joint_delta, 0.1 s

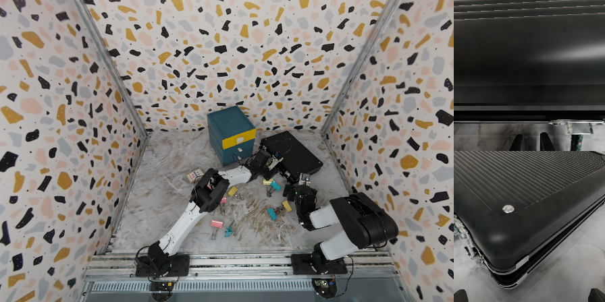R joints 13 90 10 50 24 14, 326 -296 53, 86 -21 -46, -24 -97 0, 89. L joints -47 150 115 -2 11 10, 447 -201 26, 42 -69 -60, -87 -50 -3, 11. Camera -123 51 877, 64 0 -77, -1 -100 -1

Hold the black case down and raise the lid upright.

R417500575387284402500 L501511498461497500499
